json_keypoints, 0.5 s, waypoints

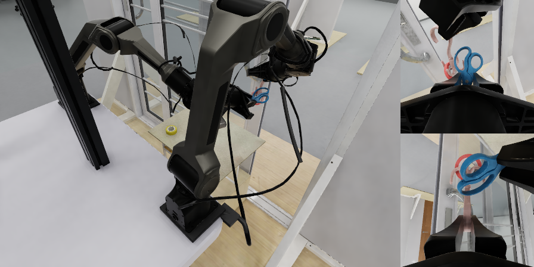R 434 -176 906, 52 64 -57, -78 63 0, 10. L 371 -173 838, 90 -20 -39, -30 -93 -22, 20. Camera -211 -528 1276, 53 53 -66, 71 -70 1
{"right": {"points": [371.6, -252.3, 974.6, 445.7, -185.4, 906.2, 422.0, -166.2, 906.2]}, "left": {"points": [262.7, -149.8, 884.6, 364.7, -192.0, 833.3, 376.7, -154.5, 842.3]}}

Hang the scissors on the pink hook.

{"right": {"points": [371.5, -252.6, 974.4, 441.2, -182.3, 905.8, 425.7, -169.7, 905.9]}, "left": {"points": [278.3, -161.6, 879.2, 382.6, -197.3, 828.9, 391.0, -164.6, 834.7]}}
